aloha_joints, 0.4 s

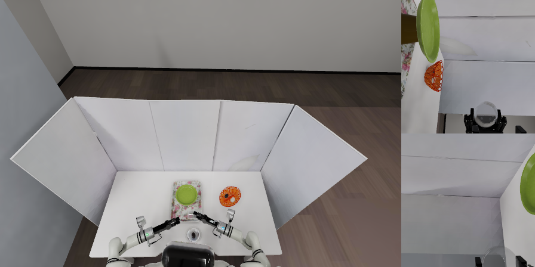R joints 0 101 -119 -74 -36 -55 144, 313 -36 225, 42 90 -3, 3 -5 -100, 50. L joints 11 -111 94 73 59 77 -154, 279 74 229, 41 -91 -2, 1 -2 100, 53. Camera -51 -27 1339, 67 -2 -74, 0 -100 3
[0.186, -1.941, 1.641, 1.268, 1.029, 1.345, -2.685, 0.87, 0.000, 1.769, -2.075, -1.284, -0.632, -0.968, 2.518, 0.81]

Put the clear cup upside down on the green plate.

[0.181, -1.923, 1.689, 1.250, 0.974, 1.336, -2.646, 0.87, -0.017, 1.798, -2.078, -1.289, -0.614, -0.954, 2.533, 0.77]
